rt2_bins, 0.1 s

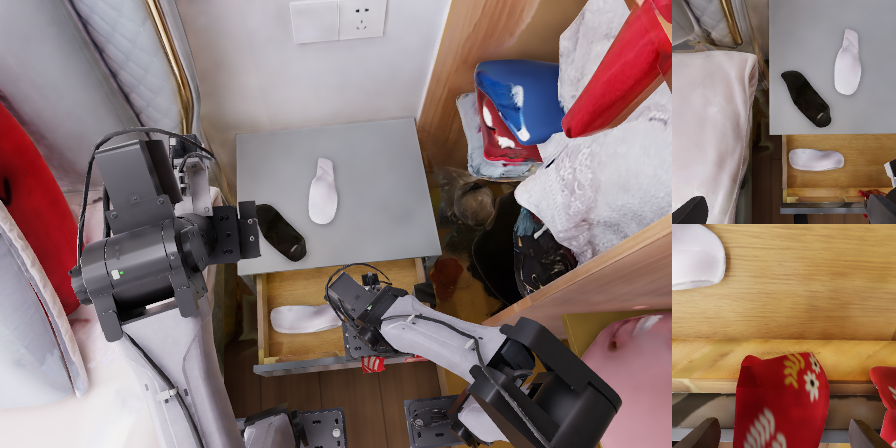R 147 -18 -6, -2 0 -100, 1 -100 0, 74. L 276 205 325, 50 1 -86, 0 -100 -1, 92. Camera 44 54 844, 39 -2 -92, -10 -99 -2

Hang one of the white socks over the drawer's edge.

0 128 128 138 127 128 128 46 130 127 126 128 129 128 0
